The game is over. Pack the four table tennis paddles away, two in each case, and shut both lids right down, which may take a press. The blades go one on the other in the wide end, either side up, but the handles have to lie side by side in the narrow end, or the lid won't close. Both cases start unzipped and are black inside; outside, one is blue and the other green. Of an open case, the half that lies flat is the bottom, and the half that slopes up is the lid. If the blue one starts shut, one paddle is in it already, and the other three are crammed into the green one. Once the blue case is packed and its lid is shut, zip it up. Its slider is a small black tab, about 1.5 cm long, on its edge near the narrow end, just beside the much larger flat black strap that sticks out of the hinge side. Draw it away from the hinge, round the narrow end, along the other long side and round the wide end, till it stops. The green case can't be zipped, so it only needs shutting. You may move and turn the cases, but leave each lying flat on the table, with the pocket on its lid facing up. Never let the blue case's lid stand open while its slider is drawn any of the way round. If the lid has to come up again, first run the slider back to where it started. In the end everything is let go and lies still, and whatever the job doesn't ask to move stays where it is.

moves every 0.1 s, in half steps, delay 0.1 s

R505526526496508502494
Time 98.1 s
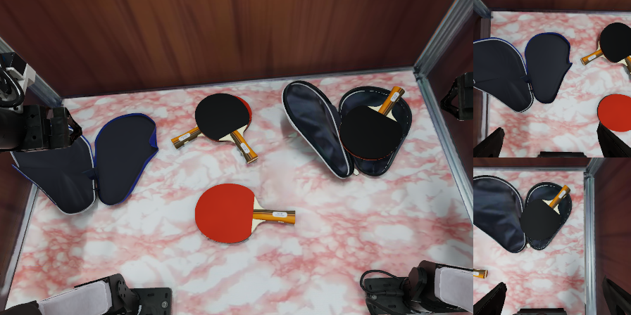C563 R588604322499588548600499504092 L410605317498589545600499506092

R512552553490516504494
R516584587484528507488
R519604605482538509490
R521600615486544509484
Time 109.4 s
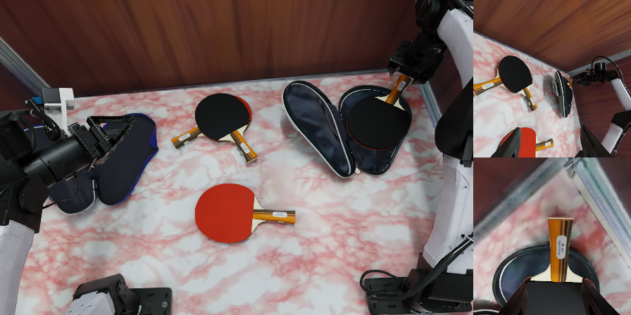C563 R598661383510598520582503442050 L441611325561535571560421488057

R508536500494502498500
R508536500494502498500
R508536500494502498500
R506536500494502498500
R508534500494502498500
R506534498492502498500
R506532498494502498500
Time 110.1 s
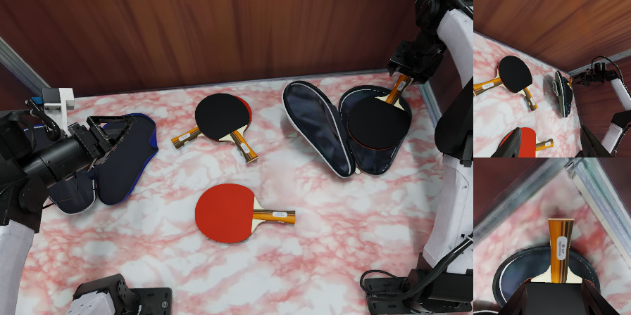C563 R598662383510598520581503442050 L441611325561535571560421488057

R506530500494502498500
R506526498494502498500
R506526500496502498500
R506526500496502498500
R506526498494502498500
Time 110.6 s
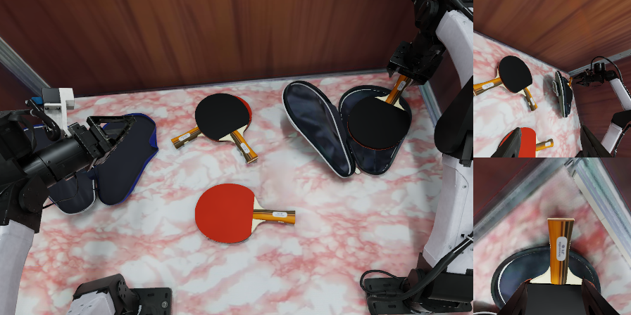C563 R598663383510598519581503442050 L441611325561535571560421488057

R506524498494502498500
R506524500496502498500
R506524500496502498500
R506524498494502498500
R506524498494502498500
R506524500496502498500
R506524500496502498500
R516544497494502494500
R526566495492500492500
R523588487488500493500
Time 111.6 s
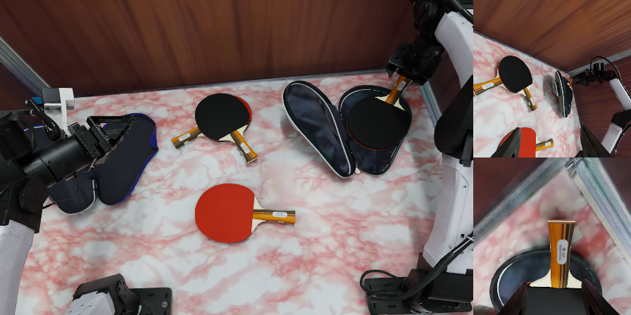C563 R599666384511597519581502442050 L441611325561535571560421488057

R521600485484500495500
R517592485486500497500
R515582489488500497500
R512556491490500498500
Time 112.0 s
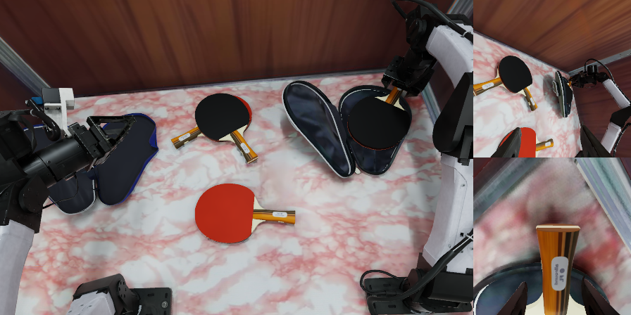C563 R600677382512598516581499442050 L441611325561535571560421488057

R512538493494500498500
R506512500500502498500
R500496504504504500500
R500496502
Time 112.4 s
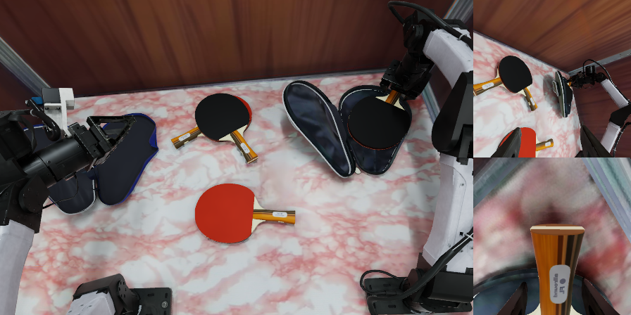C563 R600678383512598515581499442050 L441611325561535571560421488057

hold
hold
hold
hold
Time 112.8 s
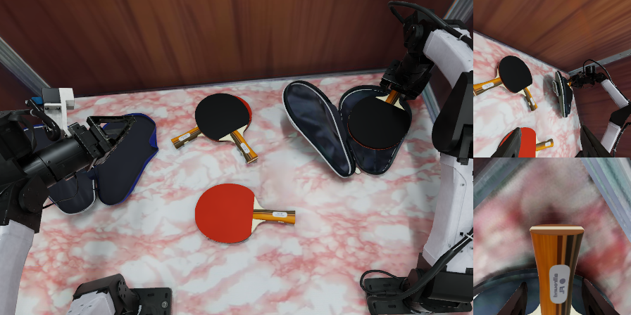C563 R600678383512598516581499441050 L441611325561535571560421488057

hold
R500498502500500500460
R500498502500500500460
R500498502500500500470
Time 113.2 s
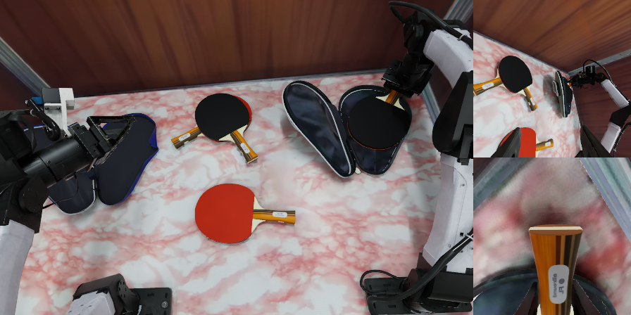C563 R600677383512598516581500441028 L441611325561535571560421488057

R500498502500500500472
R502498502500500500472
R502498502500500500472
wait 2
R500462504
R500426504
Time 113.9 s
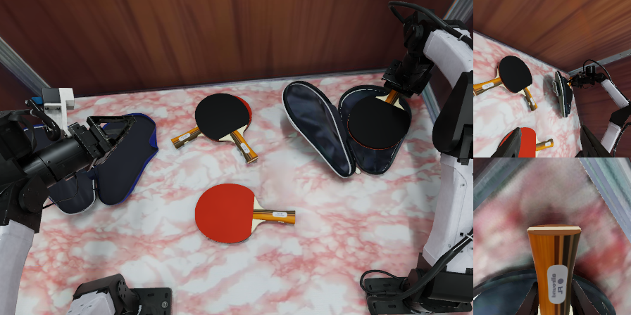C563 R600677382512598515580499441028 L441611325561535571560421488057

R495400512506500500490
R491396516510500500490
R472430489504472500490
R457458470498442502490
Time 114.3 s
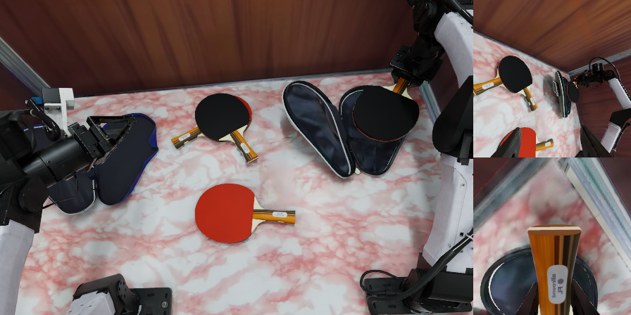C563 R600663381512598515581499441028 L441611325561535571560421488057

R439476435492414502490
R427472421494396502490
R426466407496388502490
R430464401496384502490
